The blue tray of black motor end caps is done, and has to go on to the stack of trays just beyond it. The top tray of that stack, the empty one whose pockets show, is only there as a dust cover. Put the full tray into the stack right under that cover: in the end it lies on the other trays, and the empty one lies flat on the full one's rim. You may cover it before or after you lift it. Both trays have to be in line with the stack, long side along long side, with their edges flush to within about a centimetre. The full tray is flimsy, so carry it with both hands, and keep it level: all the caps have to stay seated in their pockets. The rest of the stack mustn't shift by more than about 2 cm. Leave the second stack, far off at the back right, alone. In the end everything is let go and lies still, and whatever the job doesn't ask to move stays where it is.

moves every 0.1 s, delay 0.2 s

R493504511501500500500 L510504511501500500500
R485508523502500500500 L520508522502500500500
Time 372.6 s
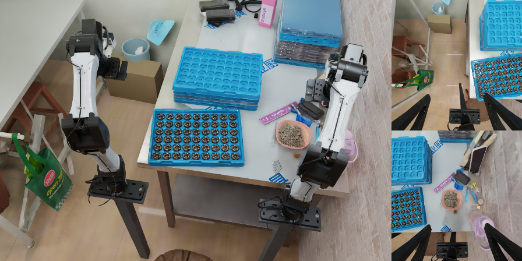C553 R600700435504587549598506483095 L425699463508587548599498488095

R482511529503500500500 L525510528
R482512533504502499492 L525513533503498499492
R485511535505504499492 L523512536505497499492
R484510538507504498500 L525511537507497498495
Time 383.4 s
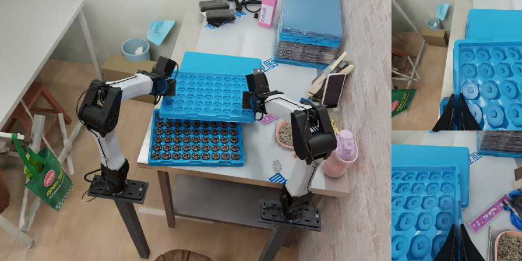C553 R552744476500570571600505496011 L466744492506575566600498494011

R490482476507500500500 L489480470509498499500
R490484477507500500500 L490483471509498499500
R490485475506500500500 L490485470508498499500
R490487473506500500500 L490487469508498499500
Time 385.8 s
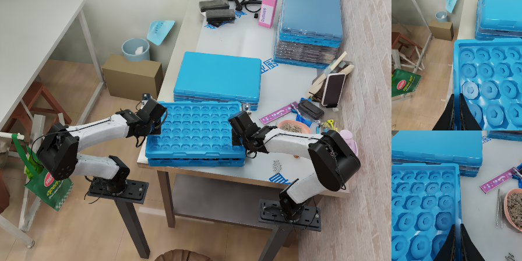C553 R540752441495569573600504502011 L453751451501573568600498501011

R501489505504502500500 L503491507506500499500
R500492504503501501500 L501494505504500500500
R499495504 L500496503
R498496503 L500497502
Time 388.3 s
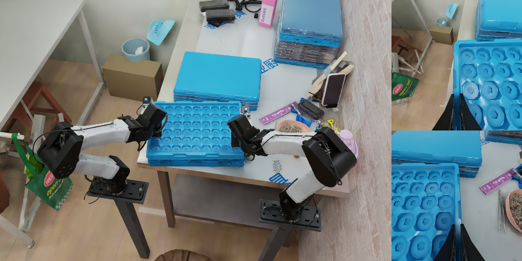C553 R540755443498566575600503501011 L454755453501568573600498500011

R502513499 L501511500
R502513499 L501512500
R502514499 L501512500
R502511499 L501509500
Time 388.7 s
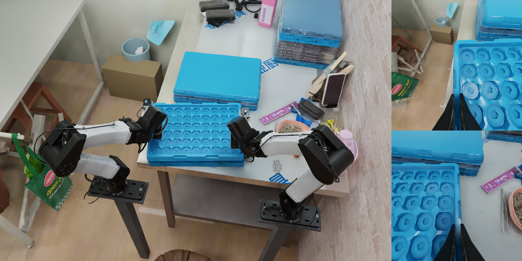C553 R540758443497566575600503501011 L453758453501568573600498501011

R502508499 L501506500
R503506498 L501504500
R503505498 L501503500
R503505498 L501504500
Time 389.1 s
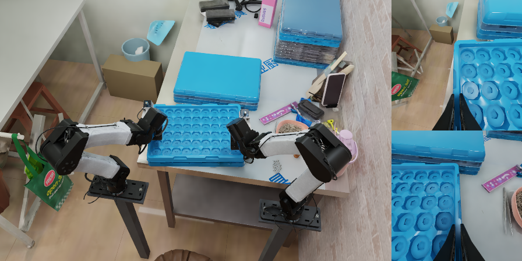C553 R540760443498566575600502501011 L453760453501568573600498501011

R503505498 L501504499
R502504498 L501504499
R502503499 L500503498
R502502499 L501503498
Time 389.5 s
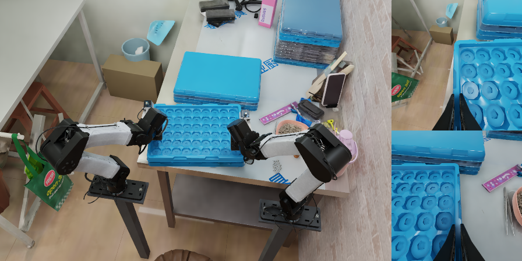C553 R540760443497565576600504501011 L453760453501567574600498500011

R502502499 L501502498
R502502499 L501502498
R502502499 L501501498
R502501499 L501501499
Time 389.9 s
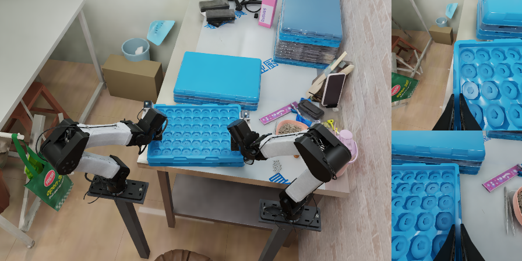C553 R540761443497564576600504501011 L454760453501567574600498500011

R502501499
R502501499
hold
hold
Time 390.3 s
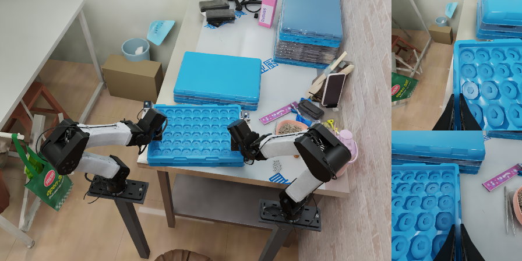C553 R540761443497565576600504501011 L454760453502568573600497500011

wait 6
R501500499499500499518 L499500499500499500518
R501500499499500499518 L499500499500499500518
R501501499499499499512 L499499500501499500511
hold
L498499500
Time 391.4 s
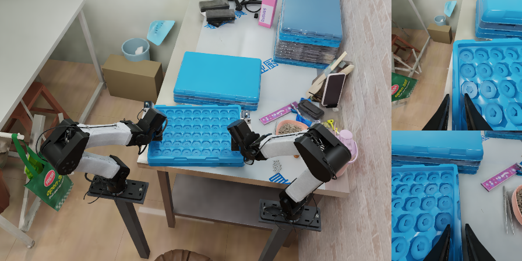C553 R541761443498564576600504499028 L454761453503569573600497499028

L498499501
R499493499 L498491501
R499486499 L497484501
R497478501498498506500 L499477500500499496500
R494471504497498512500 L502472500499499490500
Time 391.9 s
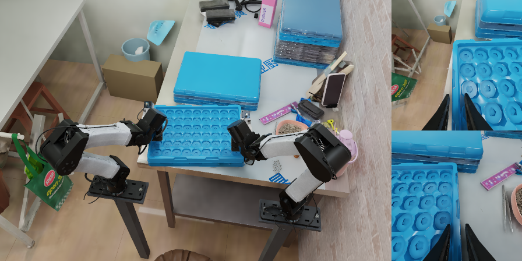C553 R541761442498565576600503499028 L454760453503568573600496499028

R489475507495497517525 L505479495496500486525
R487484507494497518525 L507490490494500485525
R486492505493496516513 L509498488494501487513
R485495505494497514535 L509500489494501489535
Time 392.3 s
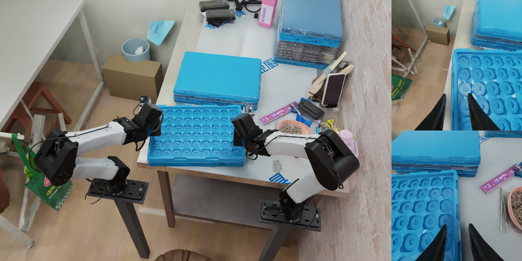C553 R541754443493567574599511500046 L454753452509567574599487500046

R484494507496497513535 L508501491495501490535
R484494508497498513518 L508502491496501491518
R485496509497498513500 L508503491496501491500
R485496510498498513500 L507504490496501492500
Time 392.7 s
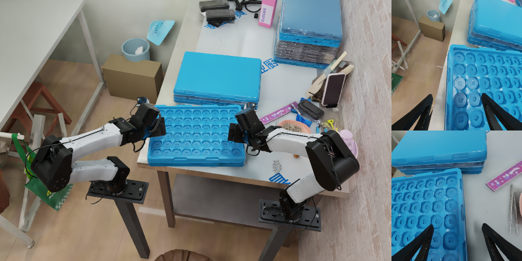C553 R539754444484570570598522500086 L456752450516569571597476500086

R486493510499498511500 L505506492496501494500
R487491510501498509500 L503506494497501497500
R489489509502499507500 L502506496
R490490509502499506500 L502505497
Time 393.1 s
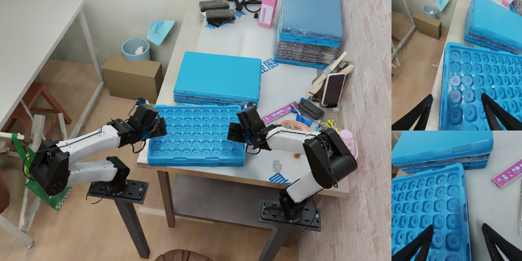C553 R538756444479572566596528500086 L458751448522568570595469501086

R491490508502499505500 L501505497
R492490508502499505500 L501505497
R493491507502500504500 L501504498
R496495505502500503500 L501502499
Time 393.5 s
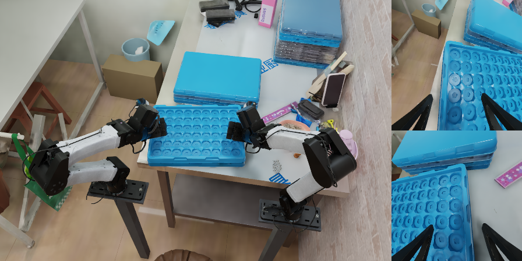C553 R537755445478572566595530500086 L458752448522568569595468501086

R498498502
hold
hold
R501502499
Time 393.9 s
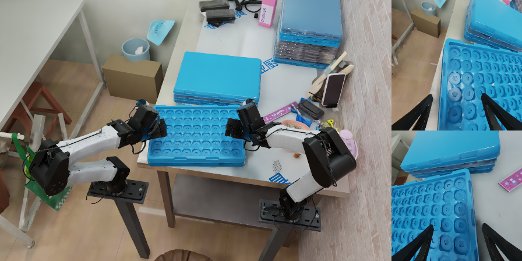C553 R535753447475569568594534501086 L458753447523569568595468500086

R501502499
R502502499
R502502499
R501502499
R501502498
R501502498
R501508499 L500506500
R502514499498500499500 L500512501500500499500
R502521500 L501519501
R502523500 L502519503500501497500
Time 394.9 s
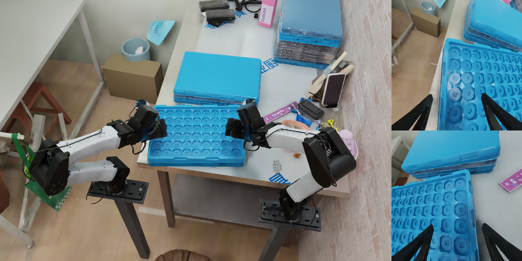C553 R535753447474569568594534501086 L458753447523569568595468500086

R501516500 L503512505501501497500
R499512501 L504508505502501497500
R498509503 L505505506503501497500
R499511502 L504507505503501498500
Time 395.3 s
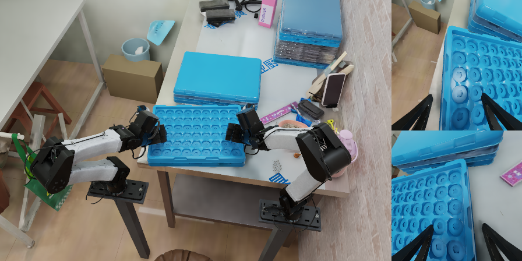C553 R536760446476571566595532500086 L457760446523571566595468501086

R500511500 L503507504
R499509500 L503505505
R499509501 L503504505
R499510500 L502505505
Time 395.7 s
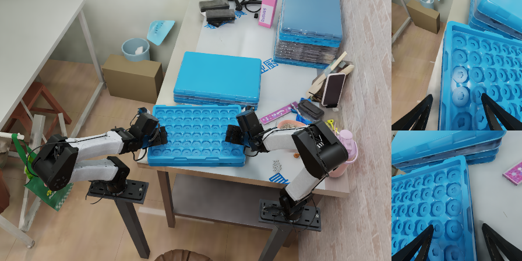C553 R536763447475570567594533500086 L458764446524571567594467500086

R500510499 L502505504
R500506499 L502502504
R499503500 L502499504
L502497504
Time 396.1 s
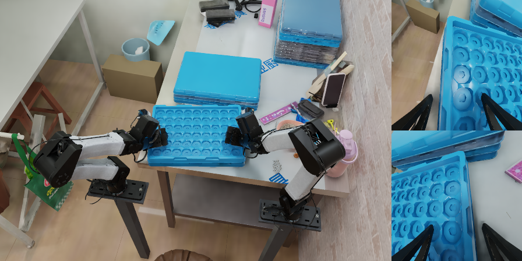C553 R536765447475570567594533500086 L458766446524570567594467500086

R500502499 L501498503
R500503499 L500498503
R500503499 L500499503
R500503499
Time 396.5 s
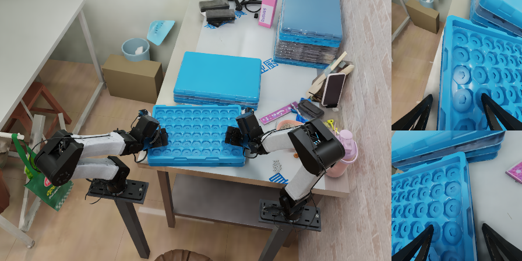C553 R536765447475570567594534500086 L459767446525570567594467500086

R500502499
hold
hold
hold
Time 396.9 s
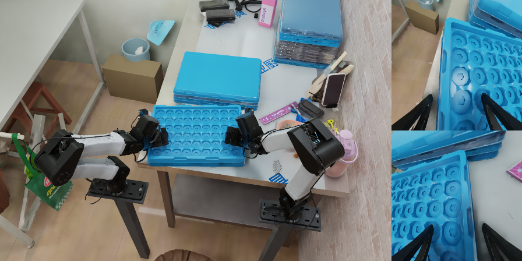C553 R536766447475570567594534500086 L459766447525569568594467499086

R501501499499500499492 L500500499499500500492
R501500499499500500492 L500500499499500500492
R501500500499500500484 L499500499499500500484
R501500500499500500484 L499500499500500500484
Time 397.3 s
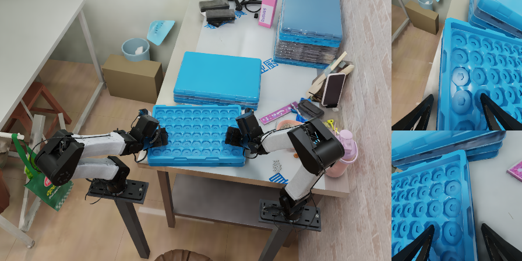C553 R536766447475570567594534500084 L459766447525569568594467499084

R500500499499500499484 L499500500500500501484
R499500499500500499490 L500500499500500500489
R501500500500501498495 L500500499500500500493
R502500500
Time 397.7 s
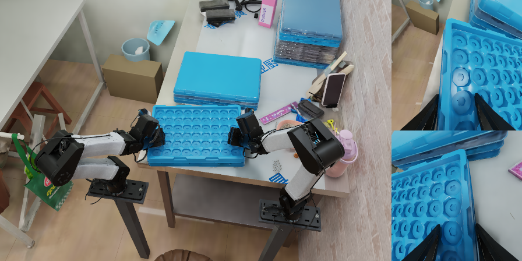C553 R535766447474570566594535501062 L458766447525569568594466500062

R503501500
R503500500
R503501500500501498490 L501501499499501501490
R503501500
R502500500
R502500500
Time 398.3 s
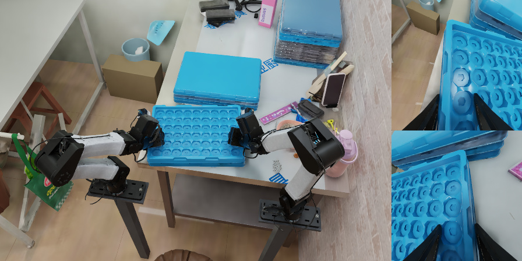C553 R535766447474570566594535501059 L458766447524569568594466500059

R503501500
R503496500 L501496499
R503491500 L501491499
R502484500 L500484499
R502476501 L500476500
R502468503 L500468503
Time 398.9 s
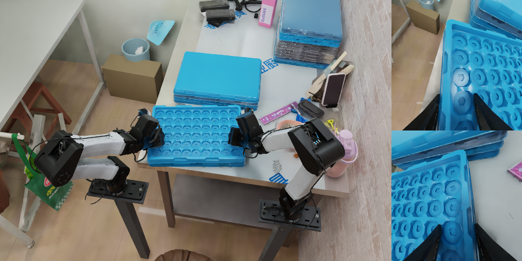C553 R536766447474571565594533501059 L458766447524570567594467500058

R502460506503502501490 L501461506503499499490
R502466508505501501490 L501467508505498499490
R501474509505501501490 L501475508505498499490
R501482509506501501490 L501483509506498499490
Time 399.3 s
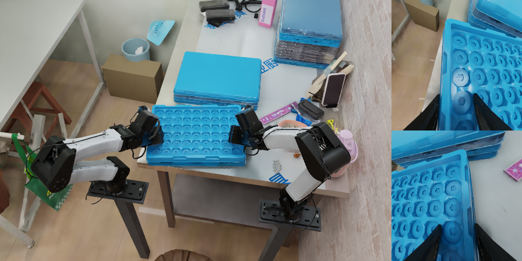C553 R535762445475574562595533500058 L458762445525573564595468500058

R500483511506501501490 L500483510506498498490
R500482512507501501490 L500482511507498498490
R500482512507501502490 L500482512507498499490
R501483511507502502490 L502483511507499499490
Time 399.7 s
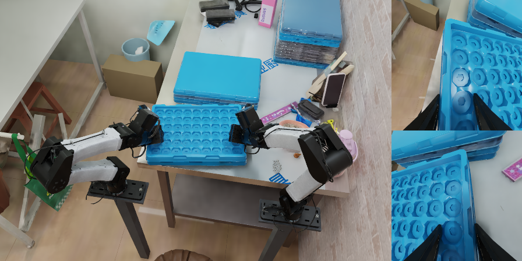C553 R536760444475575561595532499058 L458760444525574563595468501058

R501484510507502501490 L502485511506499499490
R500487509506501501490 L501489509505499498490
R500491508504501501490 L501492507504499498490
R499494506503501501490 L501495504503499498490
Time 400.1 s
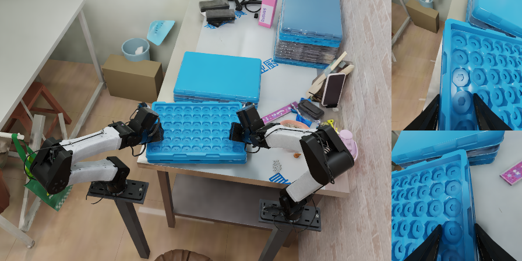C553 R536757445475573564595533500058 L459757446525572565595468499058

R500496504 L501497503
R500498503 L501499502
R500499502
hold
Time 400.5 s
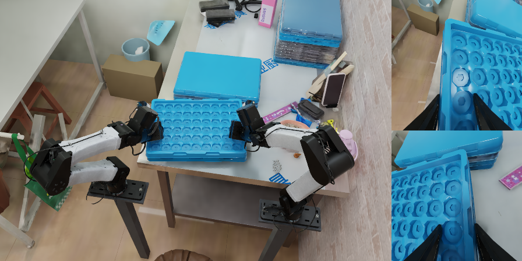C553 R536756446475571565595532501058 L458756447525570567595468499058

hold
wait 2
R500489499 L501490498
R499479497 L500479496
R499464496 L501464496
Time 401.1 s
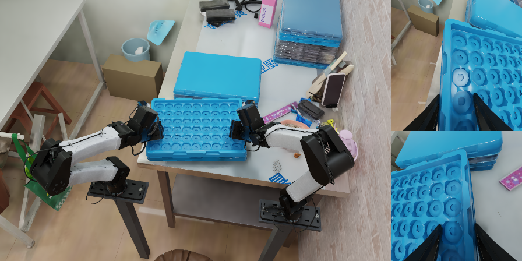C553 R536755447475571566595532501058 L458755447525570567595468499058

R500455495 L500454497
R502454499499502501490 L502452503498500500490
R503456503498503501490 L504454508497501500490
R506470512497503501490 L508468519496502500490
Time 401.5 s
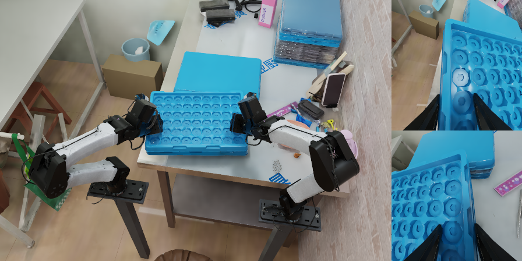C553 R536743448476569568595532501058 L459744448525568569594467498058

R509482520496503501490 L512480527496504500490
R506495517496501501490 L509494521495503500490
R505504521496501502490 L509502524496503500490
R505506525497501502490 L509504529497503500490
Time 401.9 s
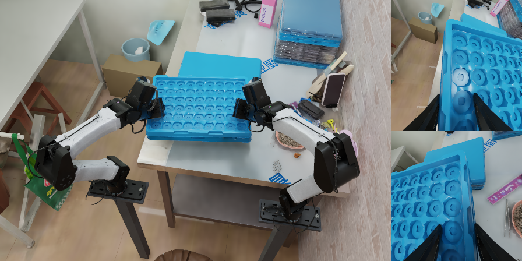C553 R539731452478568570595532498058 L461732455526567570594467496058

R505505524 L509504527498503500490
R505503529499501502490 L510501532
R506502531 L510499535501503500490
R504502529501501502490 L508498532
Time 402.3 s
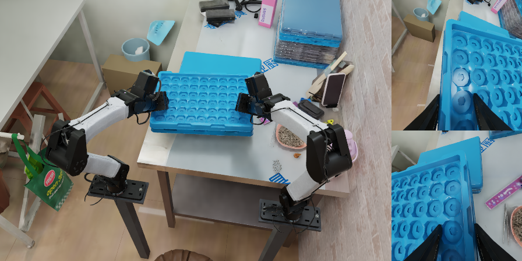C553 R542733460480571568595531495058 L465734465528569566594467495058

R504502531 L509499535501503500490
R505503531501501502490 L510499536501503500490
R504502528 L509498531
R504502530501501502490 L509499533501503500490
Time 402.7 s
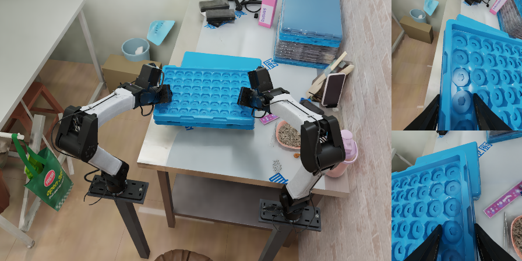C553 R545734469482571569595531492058 L468735475530569566594467492057

R505503531501501503490 L509499535501503500490
R504503529 L509499533501503500490
R505504531501501503490 L510500535501503500490
R505504533501501502490 L510501537500503500490
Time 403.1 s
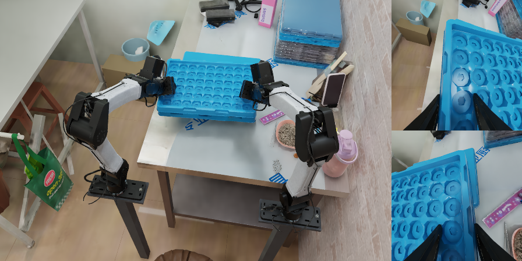C553 R548734478484570570595531490058 L471735486532569566594467490057

R504503530 L509500533
R505504532501501502490 L510501535501503500490
R505505533 L510502535
R504505529 L508501531
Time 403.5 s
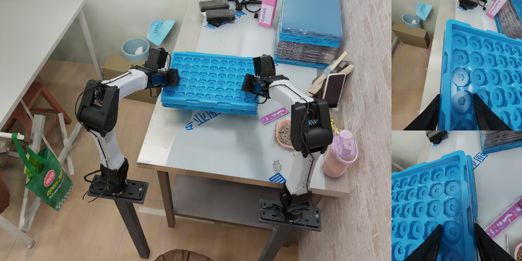C553 R551735487486570571594531488058 L474736497533568565593467487057

R505506531500500503490 L510503533499502500490
R505506532 L510503534499503500490
R503506528 L508503529
R503508528499499503490 L508505527
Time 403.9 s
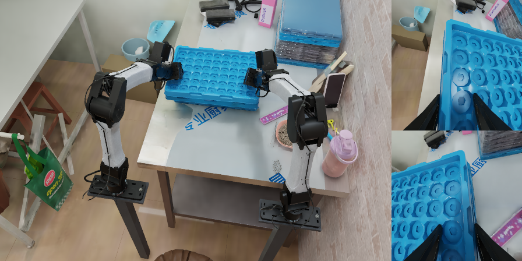C553 R554735497488569572594531487058 L478736508534567566593467485057

R503510524498499503490 L507507522497501500490
R503509526498498503490 L508506524497501500490
R501510520498498503490 L506507518497501500490
R500510516497498504490 L504507513496501500490
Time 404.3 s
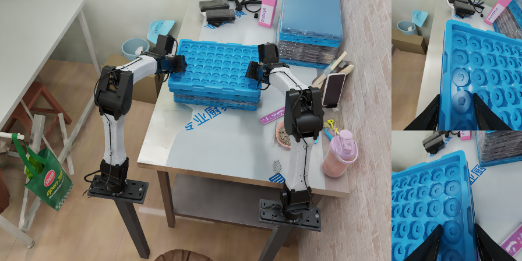C553 R557735505489568573594531486058 L480736517535566566593467484057

R498510513497498504490 L503507509496501500490
R498510512497498504490 L502506509496501500490
R498510510497498504490 L503507507496501500490
R498510509497498504490 L503507506496501500490
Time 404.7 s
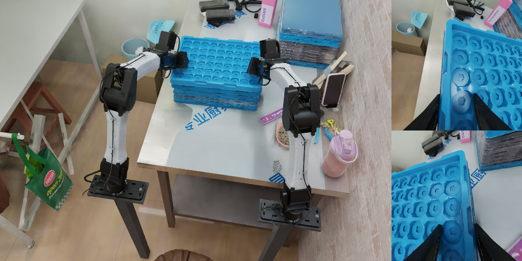C553 R559736512489567573594531486058 L483736524535565567593467484057

R498510509497498504490 L502507506496501500490
R498510509498498504490 L502507506496501500490
R497510508498498504490 L502507505496501500490
R496510505498498504490 L501507502496501500490
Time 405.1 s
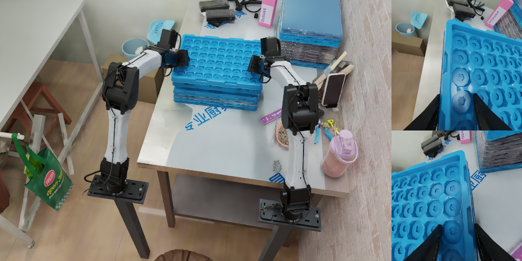C553 R560736515489567573594531486058 L484737527535566567593467484057

R495509503498498503490 L500507500496501500490
R495509502498498503490 L499506498496501500490
R495508502498498503490 L499506498496501500490
R495508502498498503490 L499506498496501500490
